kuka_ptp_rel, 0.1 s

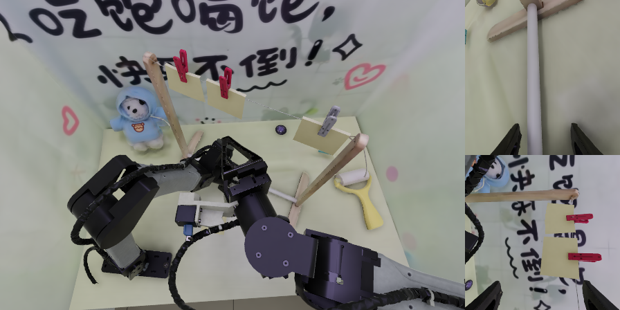R joints 79 78 75 -7 51 -79, 201 50 398, 88 47 -12, 13 1 99, 82. L joints -36 109 50 3 35 74, 270 -3 24, 4 -74 -67, -85 33 -41, 51. Camera 46 29 754, 41 4 -91, 9 -100 0

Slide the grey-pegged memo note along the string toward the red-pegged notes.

R: PTP_REL {A1 -3.27, A2 -3.61, A3 2.01, A4 -5.19, A5 -7.81, A6 3.40}
R: GRIP(68.5)
L: PTP_REL {A1 -0.13, A2 -0.77, A3 0.22, A4 -1.95, A5 0.10, A6 -0.08}
L: GRIP(63.7)
